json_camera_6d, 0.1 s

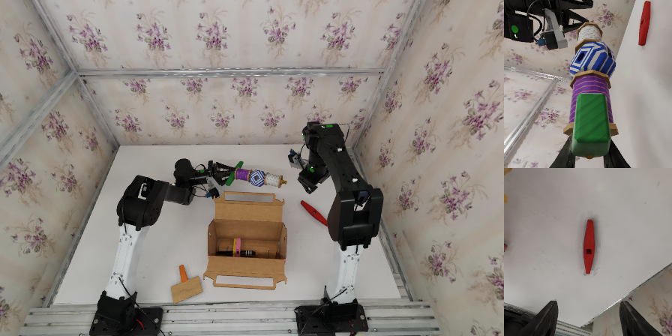R 216 62 878, 11 63 77, 73 -57 37, 58. L -72 19 976, 99 -14 4, 8 77 63, 26. Camera 885, 1 -65 -76
{"right": {"position": [0.216, 0.062, 0.878], "rotation": [-0.675, -0.522, 0.521, 0.730, -0.574, 0.371], "gripper": 0.058}, "left": {"position": [-0.072, 0.019, 0.976], "rotation": [0.119, 0.625, -0.772, 0.083, 0.768, 0.635], "gripper": 0.026}}

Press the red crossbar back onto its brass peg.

{"right": {"position": [0.229, 0.096, 0.932], "rotation": [-0.641, -0.415, 0.646, 0.750, -0.518, 0.412], "gripper": 0.058}, "left": {"position": [-0.072, 0.019, 0.976], "rotation": [0.116, 0.625, -0.772, 0.083, 0.769, 0.634], "gripper": 0.000}}
